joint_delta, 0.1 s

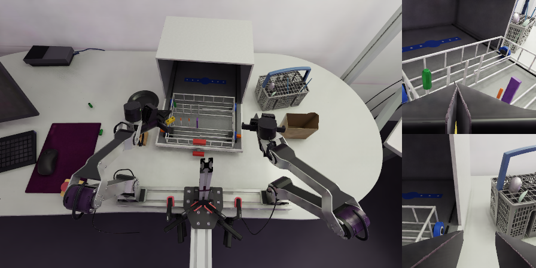R joints 29 52 22 5 29 13, 301 -230 193, 92 -7 -38, -7 -100 0, 29. L joints -9 67 28 10 30 9, 318 152 182, 69 -59 -42, -63 -77 5, 0. Camera -188 14 920, 48 0 -88, 2 -100 1

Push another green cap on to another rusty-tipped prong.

R500500500500500500501 L585500511471561540500
